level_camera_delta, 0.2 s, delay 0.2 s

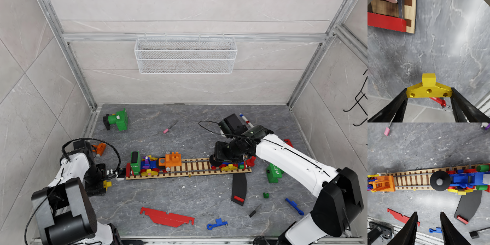R 148 723 421, -27 93 26, 96 28 0, 39. L -331 824 348, 1 100 6, 23 6 -97, 72. Camera 888, 1 77 64, 100 -1 0

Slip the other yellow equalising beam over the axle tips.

R499494500498500502501 L501493503503499499489
